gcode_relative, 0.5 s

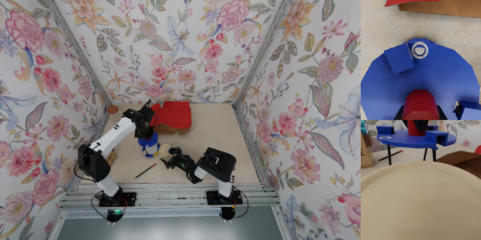R 239 35 81, 59 78 -19, 80 -60 0, 86. L 315 151 166, 17 -1 -99, 3 -100 1, 30. Camera -121 -50 881, 63 -1 -78, -2 -100 0

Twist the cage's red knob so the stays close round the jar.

T1 G91 G1 X8.3 Y10.9 Z-2.0 A0.1 B-0.1 C0.1 S74.7
T2 G91 G1 X-0.2 Y-2.8 Z-5.0 A0.5 B0.1 C20.4 S0.0
